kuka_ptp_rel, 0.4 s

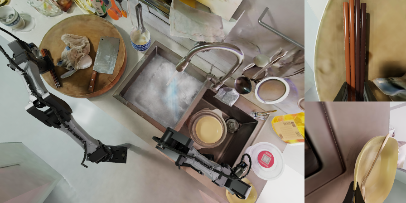R joints -118 38 11 -25 0 -76, -96 -411 38, -28 -54 -79, -58 -56 59, 2. L joints 39 138 128 -61 4 8, 432 569 94, 31 15 -94, 51 -86 3, 26. Camera 101 -3 952, 20 1 -98, 7 -100 0

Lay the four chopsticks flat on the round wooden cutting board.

R: PTP_REL {A1 0.01, A2 -0.29, A3 -0.07, A4 -0.14, A5 0.00, A6 -0.04}
R: GRIP(27.8)
L: PTP_REL {A1 -0.02, A2 0.11, A3 0.01, A4 0.05, A5 0.05, A6 -0.08}
L: GRIP(46.2)
